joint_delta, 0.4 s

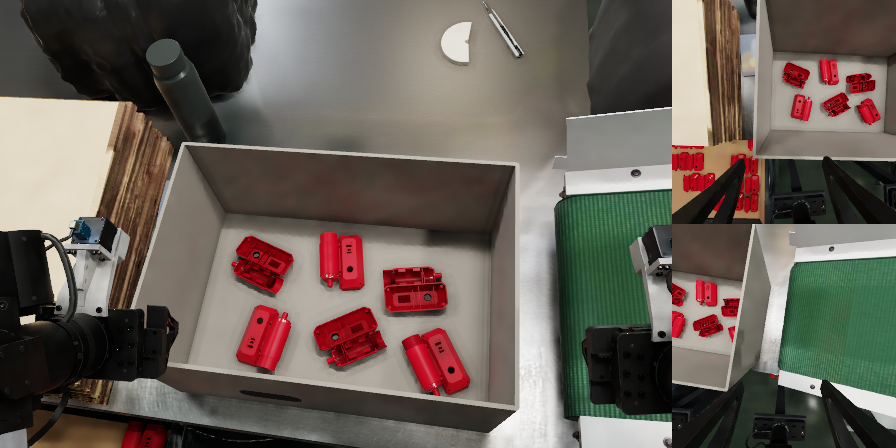R joints -1 81 98 -81 -2 -4, 303 -227 297, 44 4 -90, 7 -100 -1, 82. L joints 13 85 100 -81 7 13, 317 277 286, 42 -4 -91, -4 -100 2, 82. Camera 161 -5 849, 44 11 -89, 4 -99 -10

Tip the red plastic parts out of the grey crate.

R651669590533593713486 L515723694498498545485
